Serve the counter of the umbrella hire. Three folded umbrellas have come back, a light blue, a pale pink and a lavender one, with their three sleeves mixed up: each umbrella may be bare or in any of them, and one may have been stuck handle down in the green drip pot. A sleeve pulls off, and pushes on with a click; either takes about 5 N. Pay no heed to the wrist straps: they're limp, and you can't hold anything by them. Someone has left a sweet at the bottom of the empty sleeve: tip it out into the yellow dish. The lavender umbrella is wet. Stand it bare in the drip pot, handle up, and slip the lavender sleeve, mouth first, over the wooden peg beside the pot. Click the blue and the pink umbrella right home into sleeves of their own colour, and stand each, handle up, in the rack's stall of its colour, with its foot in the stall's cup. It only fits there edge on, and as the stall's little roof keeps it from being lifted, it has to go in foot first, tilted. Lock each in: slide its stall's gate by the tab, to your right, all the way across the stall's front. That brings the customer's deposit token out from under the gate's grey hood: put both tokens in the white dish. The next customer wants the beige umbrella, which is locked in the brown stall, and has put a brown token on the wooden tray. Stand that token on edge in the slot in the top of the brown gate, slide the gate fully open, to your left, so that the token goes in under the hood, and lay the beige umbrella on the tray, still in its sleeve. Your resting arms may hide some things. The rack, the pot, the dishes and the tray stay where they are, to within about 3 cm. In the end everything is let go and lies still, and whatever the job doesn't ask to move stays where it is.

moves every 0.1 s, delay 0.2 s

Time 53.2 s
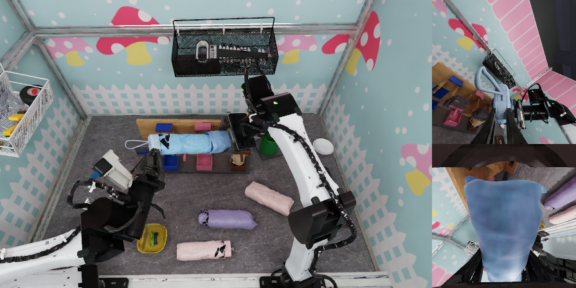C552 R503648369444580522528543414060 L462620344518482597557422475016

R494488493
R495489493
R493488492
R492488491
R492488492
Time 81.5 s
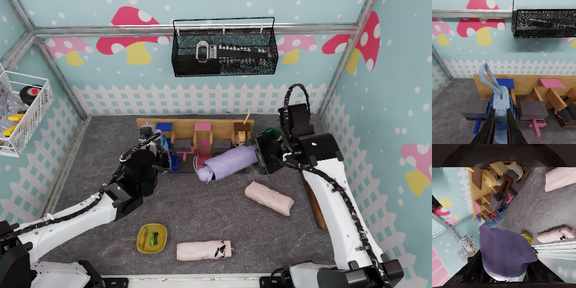C552 R522647357449573545535566433057 L453656379501520598600499499016

R498491504504499502490 L502520515502501500490
R498491504504499501490 L500518511502501499490
R498491503504499501490 L499513509
R498491503504499501490 L500511508498500499490
R498493503504499501490 L499514507493500500490
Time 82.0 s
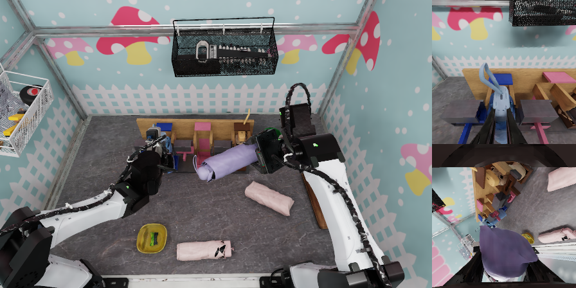C552 R522645357448572546535567435057 L454664384503521598600500497016

R498493503504499501490 L499515507489500501490
R498493503504499501490 L499517506484499501490
R498493503504499501490 L499519505486500502490
R498493503504499501490 L499521505490500502490
R499493503503499501490 L499520505495500502490
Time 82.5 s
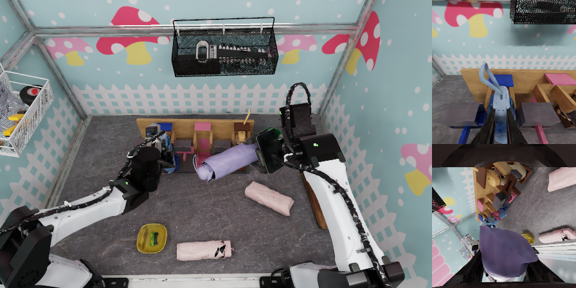C552 R522645357448572547535568435057 L454664385503525597600498497016

R499495502 L499520505497499502490
R499496501 L499520506499499502490
R500497501 L499519506501499502490
R500498501 L499521507
R500498501 L500522508500500503490
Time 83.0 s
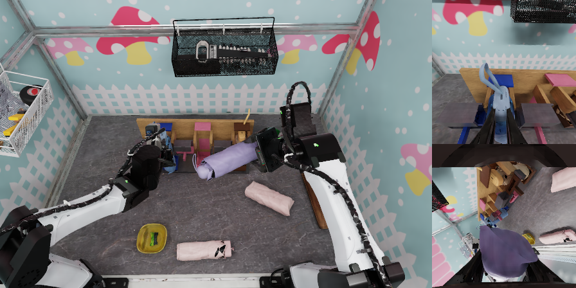C552 R521644358447570548535569437057 L454664386503525597600497497016

R500497501 L500525508497500503490
R500498501 L500528507494500503490
R500498501 L500531506492500503490
R500498501 L501534506491501503490
R500498500 L501535506490501504490
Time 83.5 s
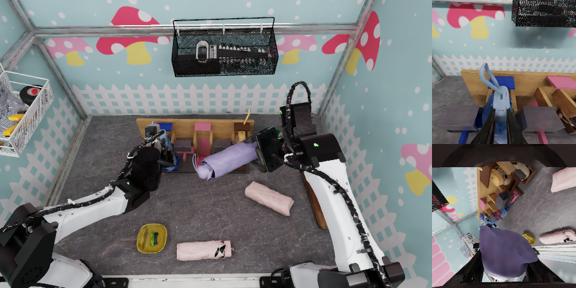C552 R521644358447570548535569437057 L454664387502521598600497498016

R500498500 L501535505490501504490
R500498501 L501535504489501504490
R500498500 L501534504489501504490
R500498500 L501535504489501504490
R500498500 L502534503489501505490
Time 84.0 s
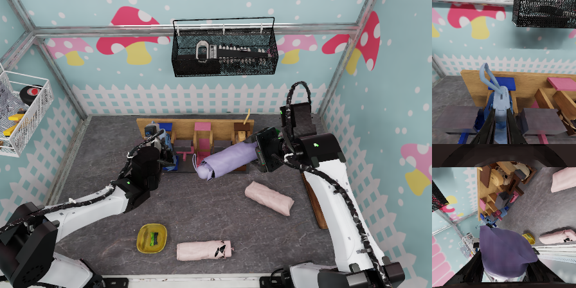C552 R521644358447570548535569437058 L453664387502521598600496499016

R500498500 L502534503489501505490
R500498500 L502535503489501505490
R500498501 L502534503490501505490
R500498501 L502534503490501505490
L502535503490501505490
L502535503490501505490
L502534503490501505490
L502535503490501505490
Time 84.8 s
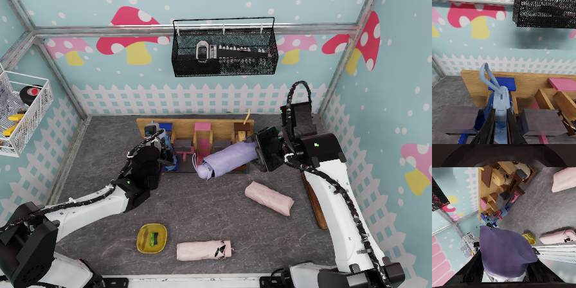C552 R521643358447570548535570437058 L453664388502521598600496499016

L502535503489501505490
L502535503489501505490
L502535502489501505490
L502535502489502505490
L502535502489502505490
L502534502489502505490
L502534502490501505490
L502534502490502505490
L502534502489502505490
L502535502489501505490
L502534502490501505490
L502535502489502505490
L502524499490501505490
L502514496491501505490
L501504494492501505490
L499495492494501505490
L499486489497501504490
L500477489500500502490
L500476490503500501490
L499477492504499500490
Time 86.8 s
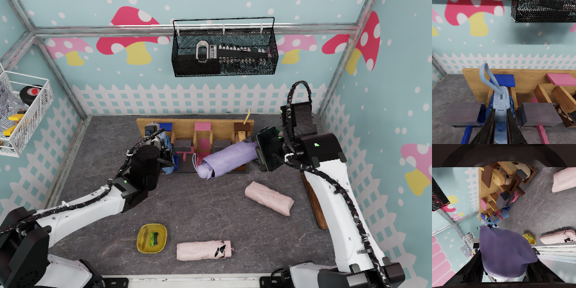C552 R521643358447570548535570437058 L453663385503526596600499497016

L497481494505498500490
L496487494504497501490
L496490494504497501490
L495493493504497501490
L495494494504497501490
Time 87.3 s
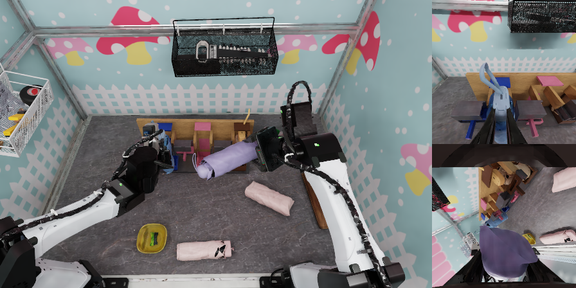C552 R521643358447570548535570437058 L454658381505523597600499495016

L495493497504497500490
L496491500504497499490
L496491502504497499490
L496491502504498499490
L497492502503498499490
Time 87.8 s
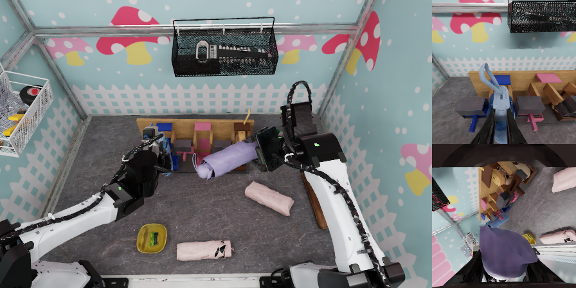C552 R521643358447570548535570437058 L454658379504523597600501496016

L497493502503498499490
L497493502503498499490
L497493502503498499490
L497493502503498499490
L497493502503498499490
L497493502503498499490
L497493501503498499490
L497495501
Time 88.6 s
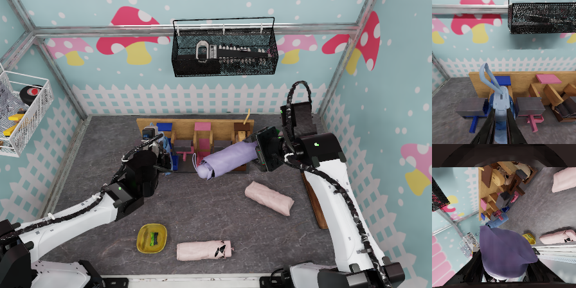C552 R521643358447570548535570437058 L454657379504522598600500496016

L498497501
L498499500
hold
hold
hold
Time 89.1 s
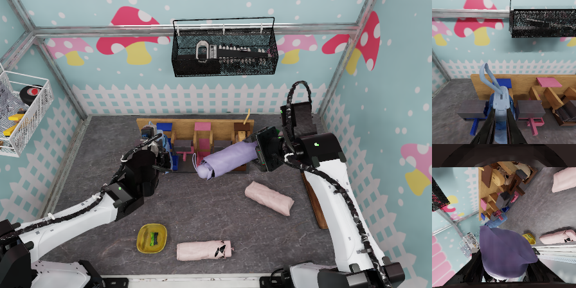C552 R521643358447570548535570437058 L454656379503520598600500497016

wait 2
L500499502505499500490
L501498504510499500490
L502505514510499500490
L504510523508500500490
L505519523505501500490
L504525517
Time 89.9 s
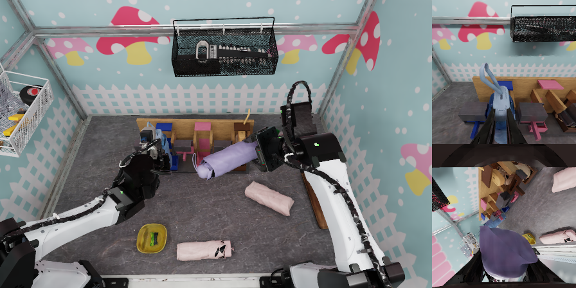C552 R521643358447570548535570437058 L453656380501512599600500499016

L505525509500502500490
L505525508
L504520507495502500490
L503517506491503500490
L503516505487503500490
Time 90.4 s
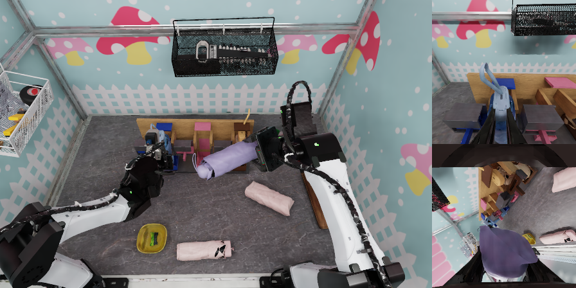C552 R521643358447570548535570437058 L453663384500510600600500500016

L504517504484503500490
L504519503486502501490
L504519503490502501490
L503519503494502501490
L503519503496502502490
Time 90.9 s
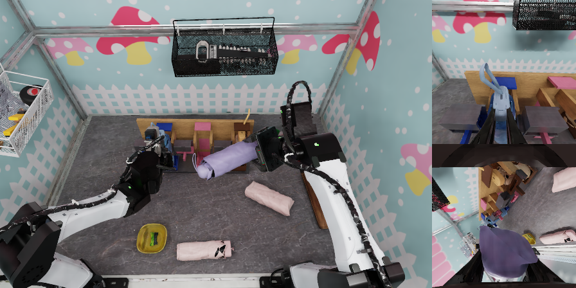C552 R521643358447570548535570437058 L453664386500516599600499500016

L504518504498502502490
L504518504500502502490
L504520505500503502490
L504521506499502502490
L504524506496502502490
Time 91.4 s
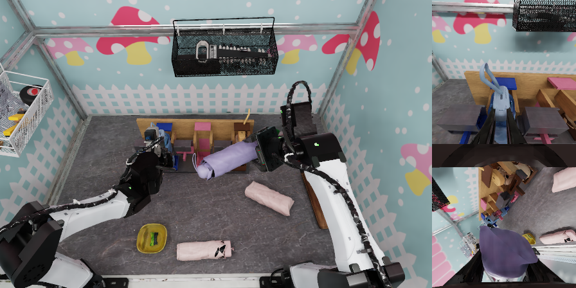C552 R521643358447570548535570437058 L453664386501514599600498500016

L504527506493502503490
L504530505491503503490
L504533505489503503490
L504534505489502504490
L504534504489502504490
